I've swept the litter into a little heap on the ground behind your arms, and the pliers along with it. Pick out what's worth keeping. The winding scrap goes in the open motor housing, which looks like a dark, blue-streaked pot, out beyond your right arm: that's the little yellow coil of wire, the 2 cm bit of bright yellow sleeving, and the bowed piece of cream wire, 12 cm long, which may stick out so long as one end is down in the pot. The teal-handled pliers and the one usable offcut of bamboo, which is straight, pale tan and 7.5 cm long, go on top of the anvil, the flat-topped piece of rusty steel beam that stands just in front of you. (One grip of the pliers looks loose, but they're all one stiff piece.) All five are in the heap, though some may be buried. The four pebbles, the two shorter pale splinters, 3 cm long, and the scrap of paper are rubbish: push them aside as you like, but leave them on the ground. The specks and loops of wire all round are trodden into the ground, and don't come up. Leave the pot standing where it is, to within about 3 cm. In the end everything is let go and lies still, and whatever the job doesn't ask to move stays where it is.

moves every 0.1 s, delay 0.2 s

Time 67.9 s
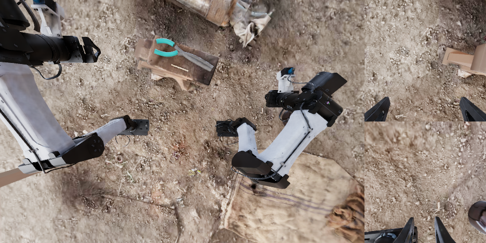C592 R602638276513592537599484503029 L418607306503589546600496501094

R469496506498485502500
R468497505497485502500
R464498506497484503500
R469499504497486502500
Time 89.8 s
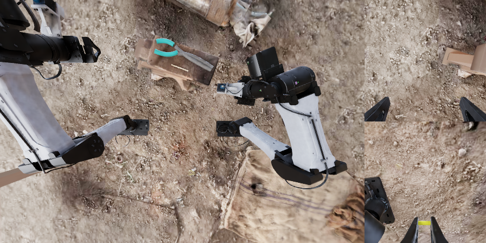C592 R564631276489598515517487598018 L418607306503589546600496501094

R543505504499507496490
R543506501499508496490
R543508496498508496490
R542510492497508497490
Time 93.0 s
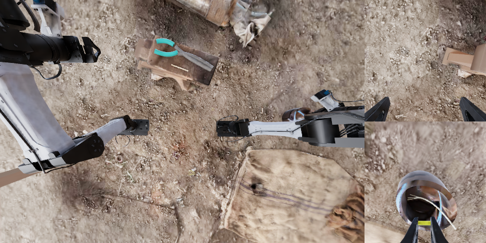C592 R667651252500600507589497546018 L418607306503589546600496501094

R500527497499500503490
R498528497499500503490
R498527497498500504490
R498527498498500504490
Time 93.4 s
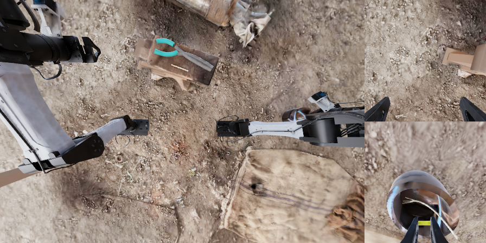C592 R669656252501600507589496546018 L418607306503589546600496501094

R498523498499500504490
R496524497498501504490
R496524497498501504490
R496523497498501504490
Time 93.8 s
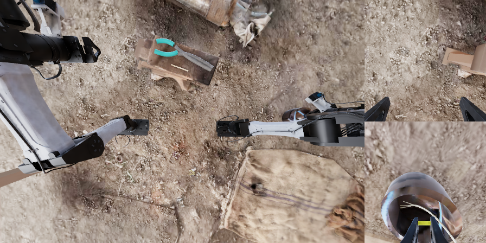C592 R669659252501600507589496546018 L418607306503589546600496501094

R496521497498501504490
R496519497498501504490
R495518497498501505490
R495517497498501505490
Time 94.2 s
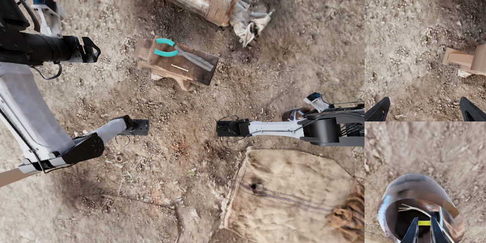C592 R669661252502600507589495546018 L418607306503589546600496501094

R495517497498501505490
R495514497499500504490
R497508498499500502514
R499502499500500501513
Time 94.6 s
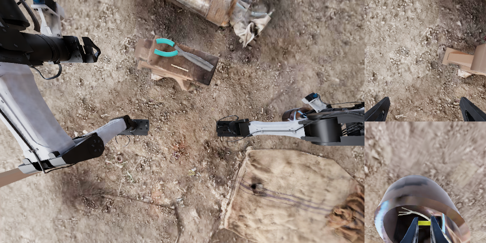C592 R668663252499600507589498546018 L418607306503589546600496501094

R501500499500500500511
hold
hold
hold
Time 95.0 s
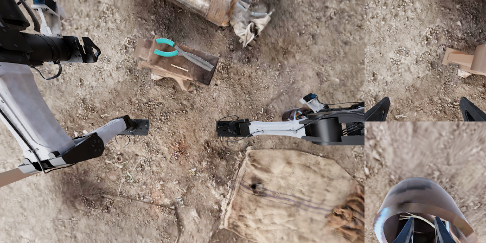C592 R668665251497600506589499546030 L418607306503589546600496501094

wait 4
R500492500
R500485500
R500471500
R498460500
R481454505500498501500
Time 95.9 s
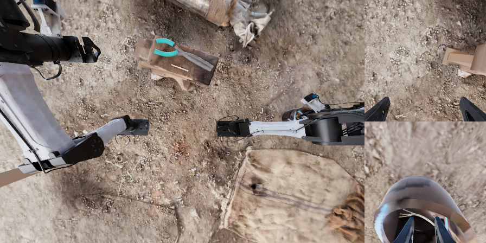C592 R669662251498600506589499546030 L418607306503589546600496501094

R463453509500497501500
R449462513500495502500
R445471517500494501500
R445483517500494502500
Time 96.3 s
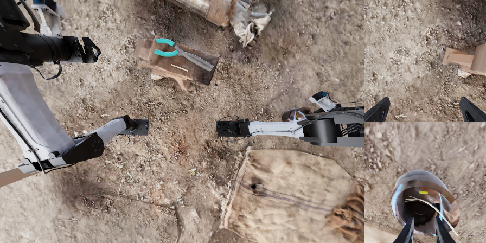C592 R664650253500600506588497548030 L418607306503589546600496501094

R448489515500495502500
R451489515500496500500
R453487515501496499500
R452487515501496499500
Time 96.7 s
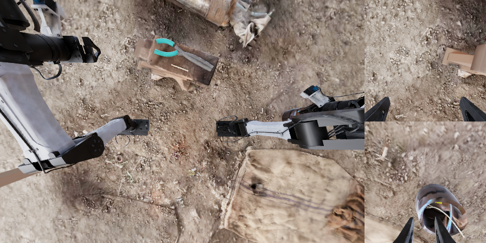C592 R649646258498600506583499555030 L418607306503589546600496501094

R452488514501496499500
R452489513501496500500
R451490513501496500500
R451490513501497500500
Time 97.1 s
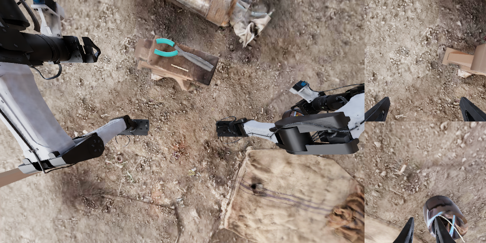C592 R635643263499600506579496562030 L418607306503589546600496501094

R451491512501497501500
R452491511501498501508
R452492510502498500508
R451492510502498500500
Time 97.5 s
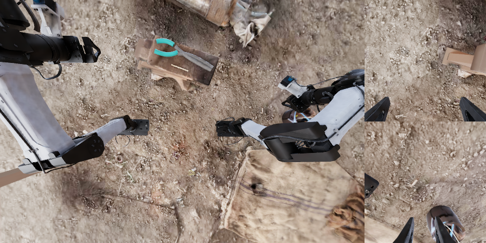C592 R621640269500600508573495568033 L418607306503589546600496501094

R451492509503498500508
R452492508503499501508
R453493507503500501500
R453494507504500502500
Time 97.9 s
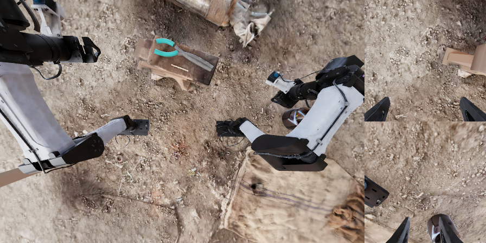C592 R607637274501599511567491574045 L418607306503589546600496501094

R453494506504500502500
R454495506504500503500
R454495505503501504500
R455495504503501504500
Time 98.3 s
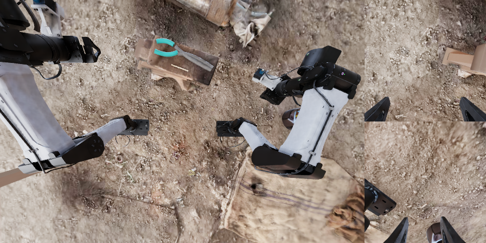C592 R592634278500599515561489579045 L418607306503589546600496501094

R455494503503501504500
R454493500503501505500
R455493498503501505500
R455492497503501505500
